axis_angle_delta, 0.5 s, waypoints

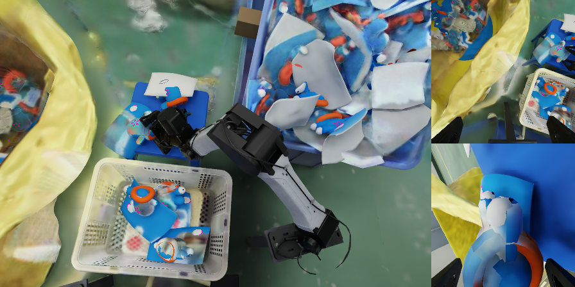R 448 28 479, 56 56 -61, -53 -32 -78, 94. L 274 380 877, 44 0 -90, 3 -100 1, 95. Camera 53 -8 1300, 34 -19 -92, -24 -96 11

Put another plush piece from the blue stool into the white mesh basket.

right position: 0.0 0.0 0.0; rotation: -0.58 -0.65 0.49 0.3; gripper: 3.5
left position: 0.0 0.0 0.0
